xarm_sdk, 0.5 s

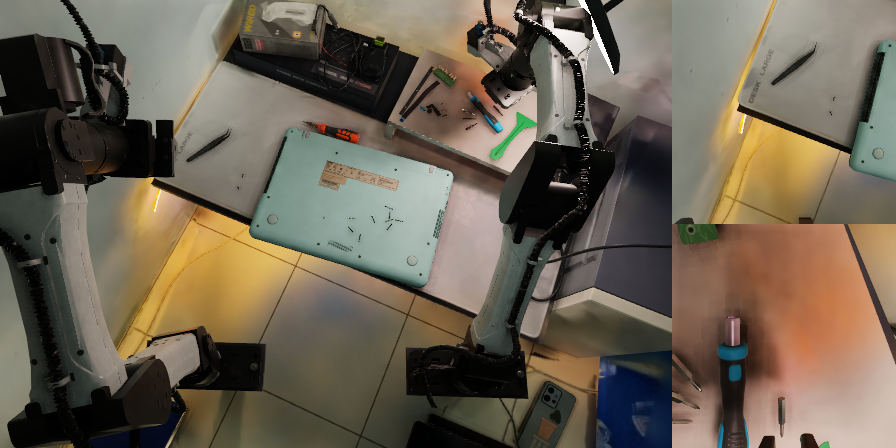R 498 -295 110, 19 -3 -98, 62 -77 14, 12. L 269 275 313, 46 0 -89, 0 -100 0, 94. Camera -15 10 892, 31 0 -95, 3 -100 1
right.set_servo_cartesian([498.1, -295.0, 110.5, 171.8, -7.5, 39.6])
right.set_gripper_position(105)
left.set_servo_cartesian([268.9, 275.1, 313.4, 179.8, -27.6, 0.1])
left.set_gripper_position(850)

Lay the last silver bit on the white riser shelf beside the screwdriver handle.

right.set_servo_cartesian([445.2, -240.8, 150.9, 172.5, -8.4, 39.7])
right.set_gripper_position(96)
left.set_servo_cartesian([268.8, 274.9, 313.5, 179.8, -27.6, 0.1])
